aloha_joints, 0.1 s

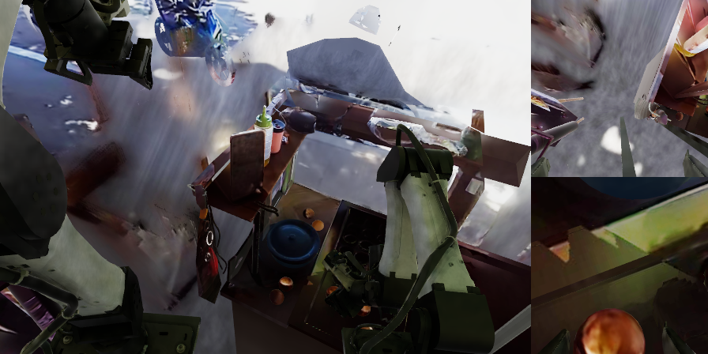R joints -2 168 33 71 -24 -42, 250 -165 -250, 41 41 -81, 72 -69 2, 63. L joints 12 78 100 -84 7 12, 282 268 304, 48 -2 -88, -4 -100 1, 92. Camera -177 16 548, 73 3 -69, 6 -100 3
[0.205, 1.366, 1.737, -1.466, 0.126, 0.215, 1.00, -0.027, 2.929, 0.569, 1.239, -0.423, -0.741, 0.69]

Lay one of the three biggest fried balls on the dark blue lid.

[0.205, 1.366, 1.737, -1.466, 0.126, 0.215, 1.00, -0.021, 2.977, 0.593, 1.257, -0.420, -0.737, 0.46]
